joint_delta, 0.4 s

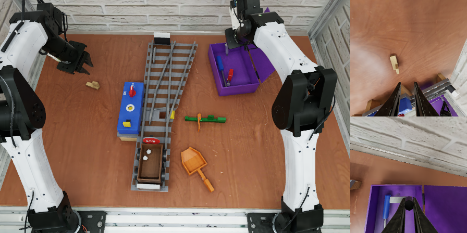R joints 11 140 131 -43 10 -7, 614 -216 104, 61 -6 -79, 17 -96 21, 15. L joints 6 131 119 -68 16 -62, 487 311 86, 19 -27 -94, 90 -35 28, 25. Camera -6 6 716, 44 0 -90, 1 -100 0

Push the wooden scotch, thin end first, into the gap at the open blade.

R499497498507505503485 L496500490468515499501
